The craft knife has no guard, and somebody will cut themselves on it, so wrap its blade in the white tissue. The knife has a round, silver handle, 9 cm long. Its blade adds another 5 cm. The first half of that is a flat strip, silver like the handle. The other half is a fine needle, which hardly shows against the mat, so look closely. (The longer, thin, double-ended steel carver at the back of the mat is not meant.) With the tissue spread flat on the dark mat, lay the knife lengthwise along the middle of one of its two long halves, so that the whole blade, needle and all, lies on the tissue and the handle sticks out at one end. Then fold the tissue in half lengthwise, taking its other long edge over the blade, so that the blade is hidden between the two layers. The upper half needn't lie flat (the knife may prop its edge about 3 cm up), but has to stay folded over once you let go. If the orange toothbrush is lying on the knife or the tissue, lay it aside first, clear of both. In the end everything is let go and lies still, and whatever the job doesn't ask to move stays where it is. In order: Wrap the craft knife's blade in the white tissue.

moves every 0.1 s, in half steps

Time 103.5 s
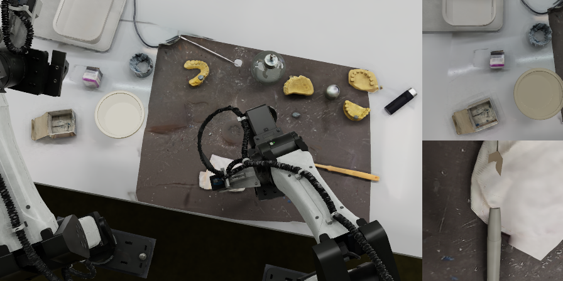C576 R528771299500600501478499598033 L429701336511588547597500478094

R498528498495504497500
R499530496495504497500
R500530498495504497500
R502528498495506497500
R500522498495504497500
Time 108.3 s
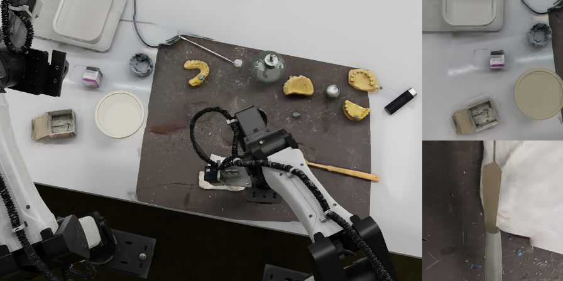C576 R526768295503600495504505600007 L429701336511588547597500478094

R490486522511504506500
R494496513507502503500
R498502509
R498502509
R497502507
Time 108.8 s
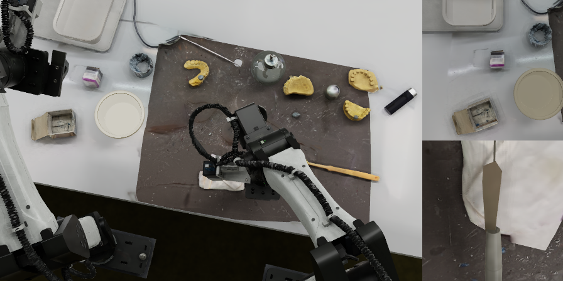C576 R525767297501600498505502600007 L429701336511588547597500478094

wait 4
R502502498
R502502498
R502502498
hold
R502502498
R502502498
R504512497
R504520497
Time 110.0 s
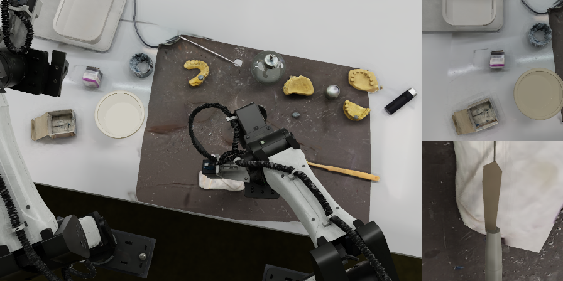C576 R525767298501600499505501600007 L429701336511588547597500478094

R503526495
R504528497
R504528499
R504526499
R504530497
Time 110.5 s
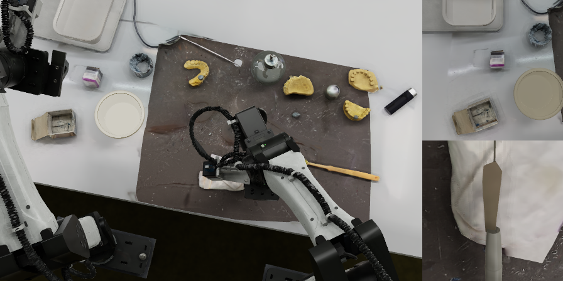C576 R525770298500600501505499600007 L429701336511588547597500478094

R503532495
R505530495493500497500
R505524495493500497500
R505520495493500497500
R505518493493500497500
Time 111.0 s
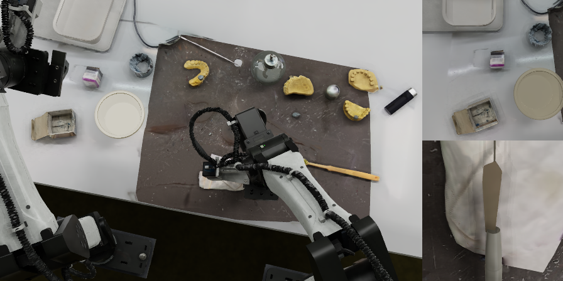C576 R525772299500600501505499600007 L429701336511588547597500478094

R507518493493500497500
R507518493493500497524
R505514493495500497524
R503508495498500498516
hold
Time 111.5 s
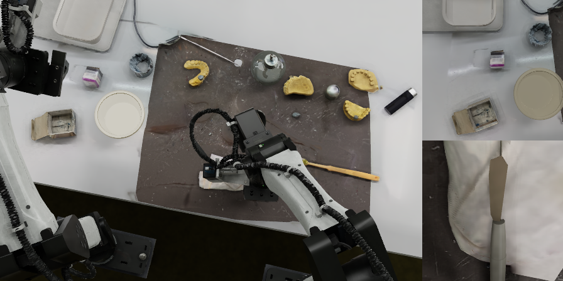C576 R525774298501600499505501600029 L429701336511588547597500478094

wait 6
R500478500
R500456500
R480428512500510500500
R460404526500518502500
R439398541502530502500
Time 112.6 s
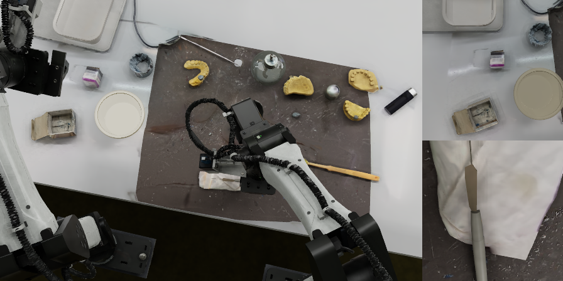C576 R522765302500600501510499600029 L429701336511588547597500478094

R427412535498538500500
R438440516491538498500
R454456505489536496500
R478470494489526496500
R490478490491518496500
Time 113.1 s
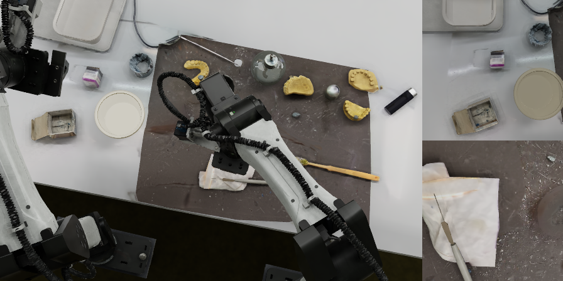C576 R511756309500600501527499596029 L429701336511588547597500478094

R497486486493510497500
R496488489496506499500
R493488493
R493488493
R493488495
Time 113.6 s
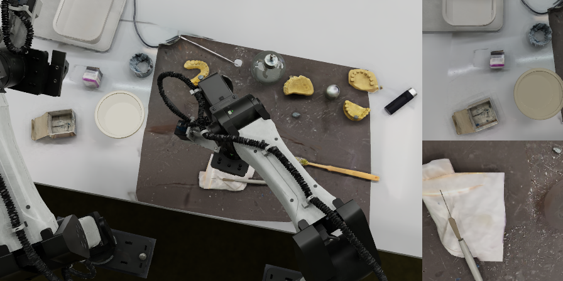C576 R511755307501600499530501595029 L429701336511588547597500478094

R493492497
R498494498
hold
hold
hold
